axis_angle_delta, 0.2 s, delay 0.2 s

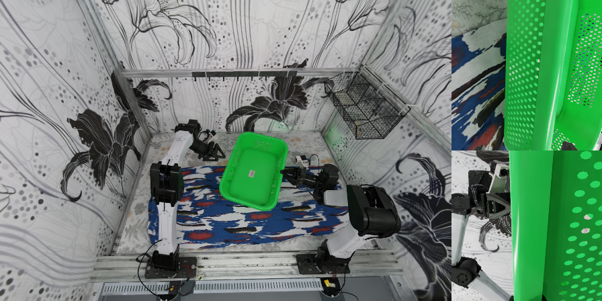R 338 -184 159, 38 92 -4, 10 -9 -99, 14. L 425 109 169, -6 -76 -64, -26 -61 75, 50. Camera -109 88 879, 63 -1 -78, -2 -100 0

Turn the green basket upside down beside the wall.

right position: -0.8 0.0 0.5; rotation: -0.39 -0.86 0.32 1.3; gripper: 0.0
left position: -0.7 -0.6 0.5; rotation: -0.71 0.46 -0.53 3.0
